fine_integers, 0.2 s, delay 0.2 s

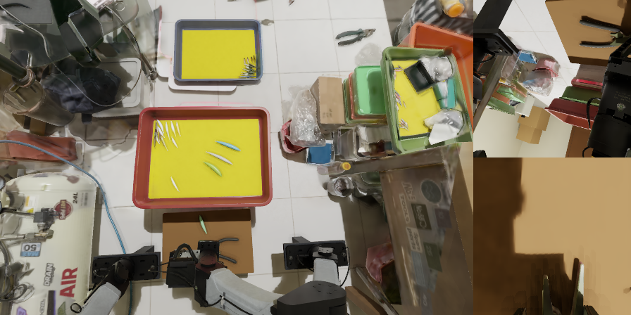R 27 51 164, 1 10 -99, 99 -11 0, 40. L -128 9 367, 60 -42 -68, 31 90 -29, 91. Camera 218 -35 912, 17 -4 -98, -5 -100 3
2674,5125,16378,-22831,-20511,-1163,3975,-12848,892,36749,2514,23646,-5062,9111

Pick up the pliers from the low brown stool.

3023,4565,15783,-23117,-20367,-1016,2260,-12855,891,36744,2503,23655,-5074,9196
